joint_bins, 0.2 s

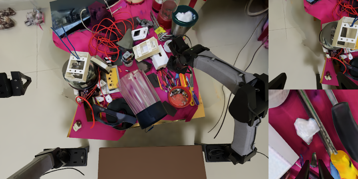R joints 29 132 106 -51 8 52, 446 -171 18, 25 -1 -97, -40 -91 -9, 18. L joints 13 76 99 -83 6 11, 276 442 315, 50 3 -87, 2 -100 -2, 92. Camera 113 63 730, 29 -2 -96, -3 -100 1

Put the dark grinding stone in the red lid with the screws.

128 127 131 124 127 128 13 128 128 128 128 128 128 255
